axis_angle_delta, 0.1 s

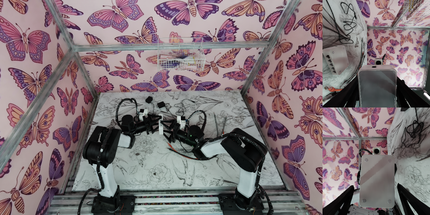R 334 60 163, 50 87 -2, -2 -1 -100, 92. L 379 77 158, 35 -94 -2, 3 -1 100, 67. Camera -116 68 886, 63 0 -77, -2 -100 -1

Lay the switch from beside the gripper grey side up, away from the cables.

right position: -0.3 -2.6 -1.0; rotation: -0.96 0.25 0.15 2.9; gripper: 9.3
left position: -0.2 0.8 -0.7; rotation: 0.71 -0.69 0.10 7.2; gripper: 2.6
